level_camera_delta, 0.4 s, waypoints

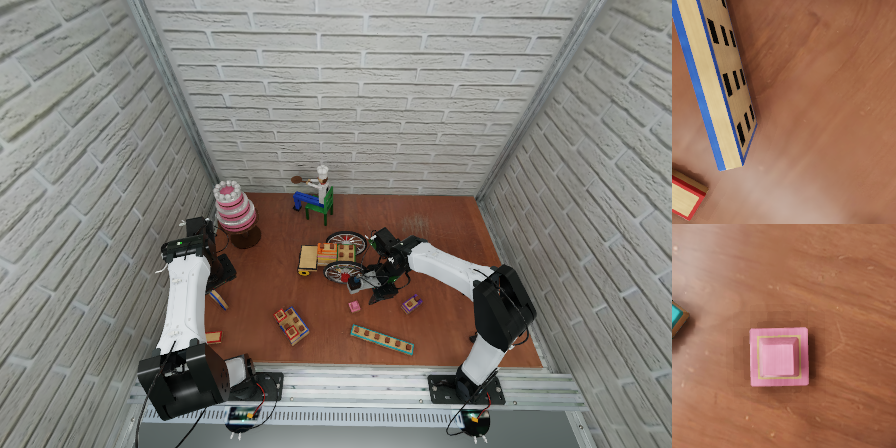R 113 814 361, -41 90 -14, -32 0 95, 53. L -318 716 351, -15 97 18, 79 1 61, 41. Camera 889, 1 79 62, 100 -1 0

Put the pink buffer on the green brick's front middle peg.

R498495499500500502501 L484510488500482502499
